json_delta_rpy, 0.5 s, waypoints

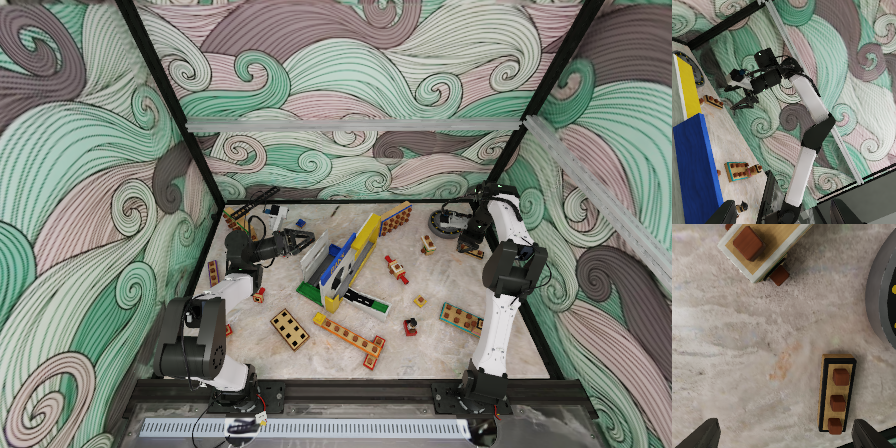R 455 -390 103, 4 8 -100, 88 -48 0, 75. L 336 132 285, 25 -96 8, -47 -5 88, 53. Camera -116 52 876, 65 1 -76, 0 -100 -1

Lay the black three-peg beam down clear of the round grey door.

{"right": {"position": {"x": 22.6, "y": -42.1, "z": -28.5}, "rotation": {"roll": 6.4, "pitch": -3.2, "yaw": 0.3}, "grip": 0.79}, "left": {"grip": 0.56}}
